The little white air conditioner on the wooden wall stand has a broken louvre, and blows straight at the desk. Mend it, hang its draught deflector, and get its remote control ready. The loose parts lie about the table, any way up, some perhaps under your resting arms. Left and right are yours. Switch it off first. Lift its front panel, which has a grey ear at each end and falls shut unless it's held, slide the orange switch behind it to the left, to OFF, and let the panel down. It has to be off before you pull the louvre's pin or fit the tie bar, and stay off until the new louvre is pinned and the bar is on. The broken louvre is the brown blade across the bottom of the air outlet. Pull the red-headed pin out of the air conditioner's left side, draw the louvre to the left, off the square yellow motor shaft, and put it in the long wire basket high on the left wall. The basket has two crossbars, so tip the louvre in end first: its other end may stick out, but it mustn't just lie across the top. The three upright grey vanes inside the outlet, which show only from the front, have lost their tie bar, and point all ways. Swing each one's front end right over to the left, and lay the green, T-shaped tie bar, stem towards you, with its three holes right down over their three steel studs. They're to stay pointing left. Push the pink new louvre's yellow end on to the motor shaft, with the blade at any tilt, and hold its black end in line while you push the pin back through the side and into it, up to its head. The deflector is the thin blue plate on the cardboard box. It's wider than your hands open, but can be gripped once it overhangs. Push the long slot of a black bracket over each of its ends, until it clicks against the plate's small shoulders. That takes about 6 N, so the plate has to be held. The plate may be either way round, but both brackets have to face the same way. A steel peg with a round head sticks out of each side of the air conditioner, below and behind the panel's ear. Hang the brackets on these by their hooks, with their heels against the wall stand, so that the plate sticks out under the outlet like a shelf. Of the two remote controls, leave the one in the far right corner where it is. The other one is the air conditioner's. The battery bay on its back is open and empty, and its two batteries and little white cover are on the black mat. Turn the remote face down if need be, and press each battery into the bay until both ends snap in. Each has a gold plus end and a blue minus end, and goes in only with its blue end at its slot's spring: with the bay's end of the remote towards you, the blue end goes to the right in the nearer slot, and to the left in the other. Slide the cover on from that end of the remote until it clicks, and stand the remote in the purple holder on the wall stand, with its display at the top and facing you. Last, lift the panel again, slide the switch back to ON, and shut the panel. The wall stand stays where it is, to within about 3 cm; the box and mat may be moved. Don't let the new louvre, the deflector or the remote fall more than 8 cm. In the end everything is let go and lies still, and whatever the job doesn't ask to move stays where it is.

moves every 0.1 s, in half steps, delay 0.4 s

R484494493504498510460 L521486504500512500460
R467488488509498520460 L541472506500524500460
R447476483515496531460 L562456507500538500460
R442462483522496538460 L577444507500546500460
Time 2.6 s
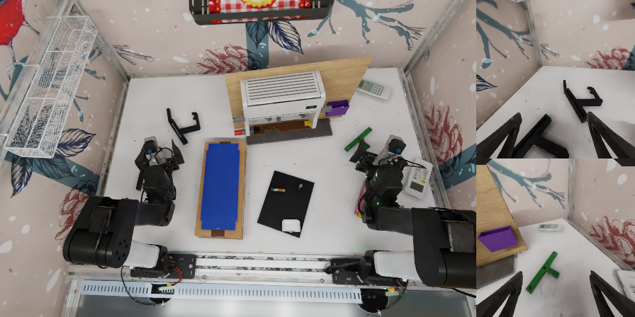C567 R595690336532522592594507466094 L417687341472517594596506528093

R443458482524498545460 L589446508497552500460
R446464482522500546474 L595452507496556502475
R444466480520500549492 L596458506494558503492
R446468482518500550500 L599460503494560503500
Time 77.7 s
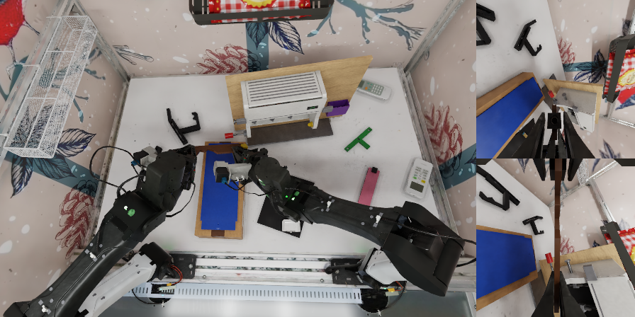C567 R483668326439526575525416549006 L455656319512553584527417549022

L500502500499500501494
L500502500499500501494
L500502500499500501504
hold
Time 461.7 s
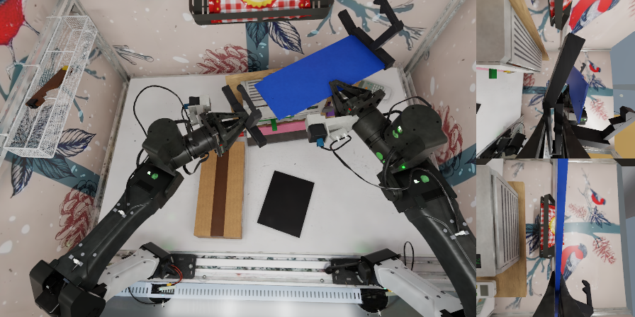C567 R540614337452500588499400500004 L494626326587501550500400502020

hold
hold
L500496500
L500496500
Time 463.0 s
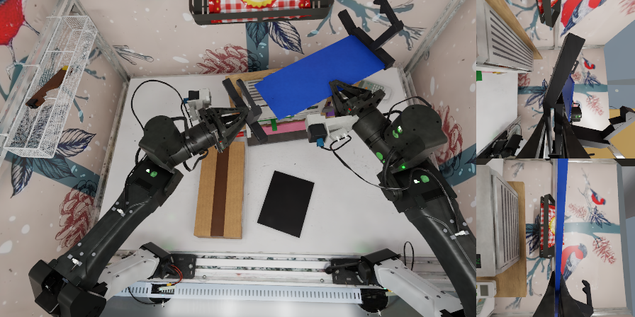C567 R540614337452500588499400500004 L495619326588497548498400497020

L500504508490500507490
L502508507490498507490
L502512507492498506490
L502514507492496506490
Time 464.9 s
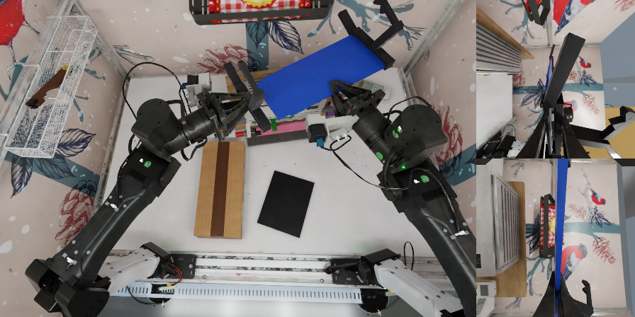C567 R540614337452500588499400500004 L497612327588497547498400498020

L499504501
hold
hold
hold
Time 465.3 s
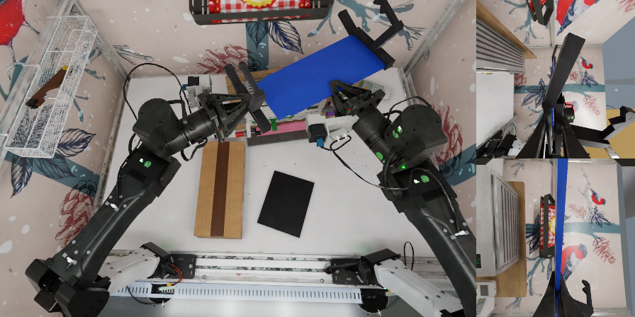C567 R540614337452500588499400500004 L497613327588499547499400500020

hold
R494500497
R489498495
R491498495
R490498493
R490496493
R488496492
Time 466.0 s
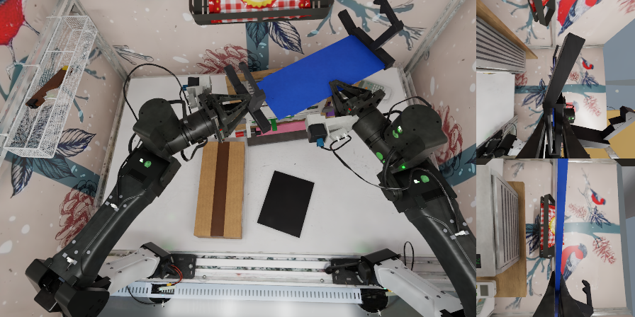C567 R540614337452500587499400500004 L497613327588499548499400500020

R490496490
R497496494
R503496497
R506496497
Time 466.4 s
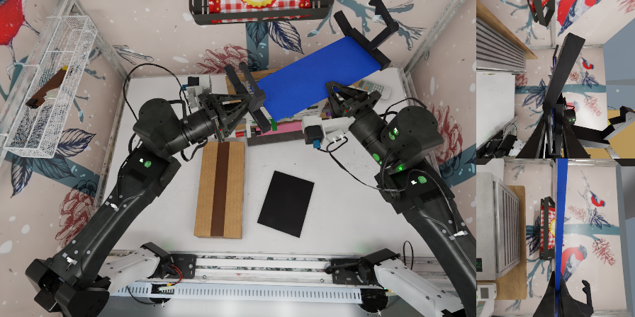C567 R537614336450500587499400500004 L497613327588499548500400499020

R503496497
R503496497
R503496497
R501496496
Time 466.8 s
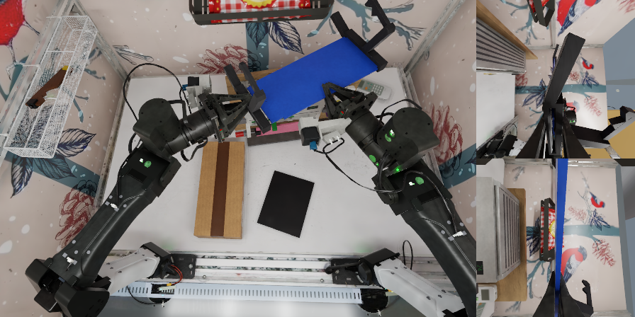C567 R536614336451500587499400500004 L497613327588499548500400499020

R501496496
R501496496
R501496496
R501496496
R501496496
R503496497
R501496499
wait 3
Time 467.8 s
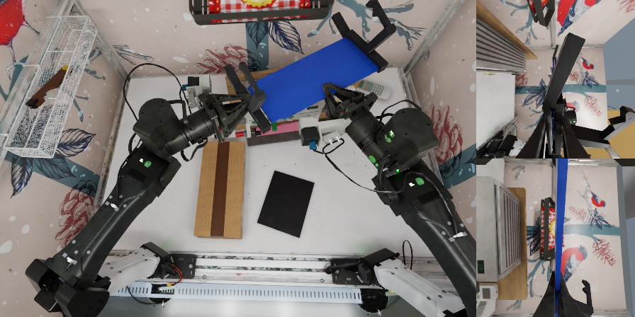C567 R537614336452500588499400500004 L497613327588499548500400499020

R497498497
R493498496
R490496493
R490496493
R490496493
R491496495
R491496495
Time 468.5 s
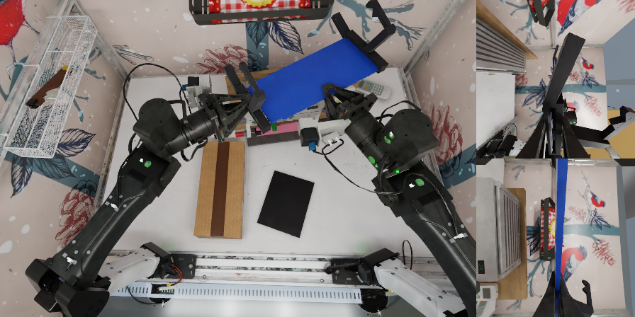C567 R536614335451500587499400500004 L497613327588499548500400499020

R491498495
R491496495
R488498492
R490498493
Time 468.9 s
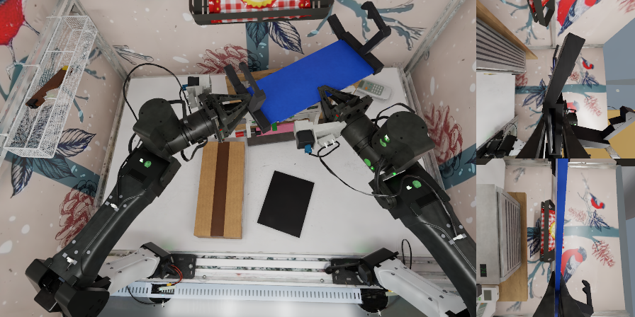C567 R533614334451500587499400500004 L497613327588499548500400499020

R493498496
R491498497
R491498497
R491498497
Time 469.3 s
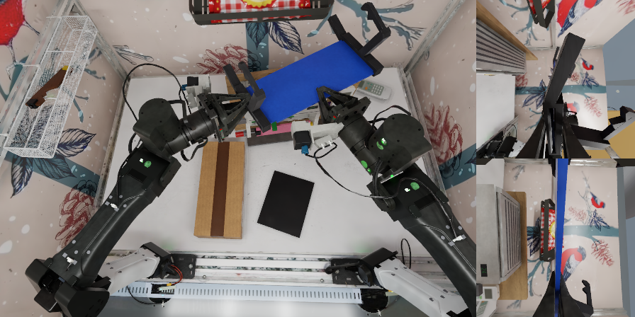C567 R533614333454500589498400500004 L496613328587499549500400499020

R491498497
R491498497
R493498499
R493498499
R493498499
R493498499
R493498499
R494498497
R490500496500494503497 L506502503
R487500493500492503497 L510504504
R481500491500490503497 L513506507
R478500488501488501497 L514506511497500500490
R476500488501486501497 L519508512
R474500487501484501497 L523510516
R473498485501484501497 L526510519
R473498485500484503497 L525510521
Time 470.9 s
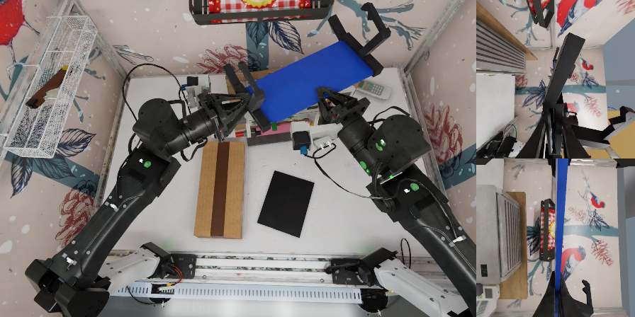C567 R532613333453500588499400500004 L496613327588499548499400499020

R480496489502486504497 L522510523496496502490
R478496488502486504497 L526510522
R477496486502484504497 L523510519
R474496487502484504497 L520510516
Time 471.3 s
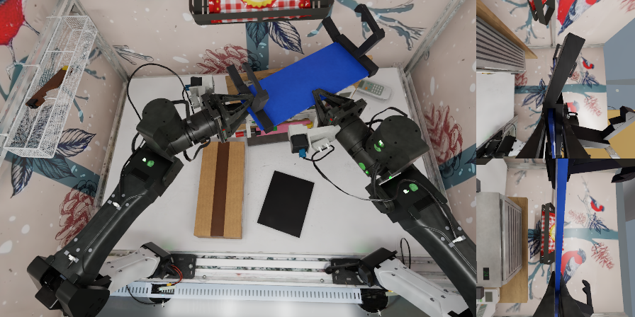C567 R531614332451501587498400500004 L498614328588499547499400500020

R473496485502482504497 L519510515
R473496485502482504497 L519510515
R480496489503486503497 L516508512
R486496492503490503497 L512504511
